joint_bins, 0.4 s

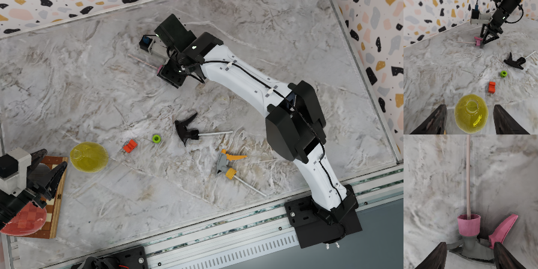R joints 30 141 120 -43 -9 -17, 494 8 43, 31 36 -88, 75 -66 0, 56. L joints 32 73 48 -42 60 63, 291 311 187, 62 -64 -44, -71 -70 1, 53. Camera 155 0 764, 17 -4 -98, -27 -96 0

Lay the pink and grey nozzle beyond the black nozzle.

129 147 149 126 129 130 156 128 128 128 128 128 128 147
